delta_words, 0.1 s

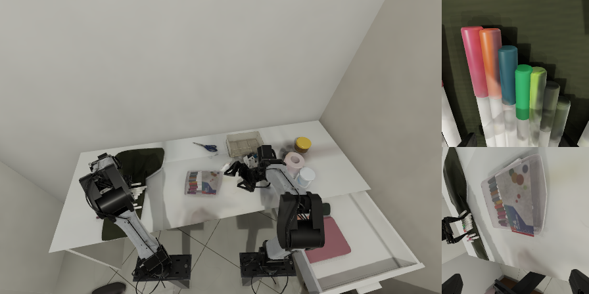R 67 745 433, -71 67 20, 64 74 -21, 93. L -424 857 411, 2 100 -1, -23 2 97, 68. Camera 883, 1 77 64, 100 -2 0

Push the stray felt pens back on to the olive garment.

R right 0 tipaway 0 open 1 L right 1 up 46 cw 1 tipleft 1 open 1
